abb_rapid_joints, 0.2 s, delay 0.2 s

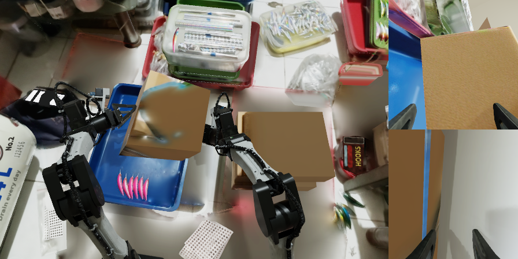R joints 26 131 92 -14 -21 35, 476 69 26, 34 57 -75, 7 -81 -58, 45. L joints 30 125 81 -3 76 -22, 488 320 130, 63 -76 -17, -19 -37 91, 93. Camera 94 41 950, 39 5 -92, 14 -99 0
T_ROB_R: MoveAbsJ [25.8,131.0,91.8,-14.4,-21.1,35.5], vmax, fine, tool0;
T_ROB_R: g_MoveTo 44.8;
T_ROB_L: MoveAbsJ [29.8,124.6,81.2,-2.9,75.9,-22.4], vmax, fine, tool0;
T_ROB_L: g_MoveTo 93.1;

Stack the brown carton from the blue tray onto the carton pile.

T_ROB_R: MoveAbsJ [27.2,130.0,91.8,-10.4,-22.9,35.6], vmax, fine, tool0;
T_ROB_R: g_MoveTo 47.6;
T_ROB_L: MoveAbsJ [26.8,124.9,76.2,-2.1,76.0,-37.1], vmax, fine, tool0;
T_ROB_L: g_MoveTo 94.0;
